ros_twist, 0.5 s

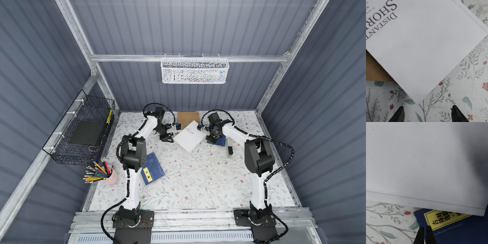R 444 -126 57, 26 17 -95, 83 -54 13, 0. L 438 122 88, 0 -51 -86, -100 -4 3, 51. Camera -98 55 913, 63 -1 -78, -1 -100 0

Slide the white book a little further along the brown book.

right_twist: {linear: {x: 0.001, y: 0.002, z: 0.002}, angular: {x: 0.00, y: -0.01, z: -0.01}}
right_gripper: {position: 0.000}
left_twist: {linear: {x: -0.001, y: 0.002, z: -0.003}, angular: {x: 0.00, y: 0.01, z: 0.00}}
left_gripper: {position: 0.052}
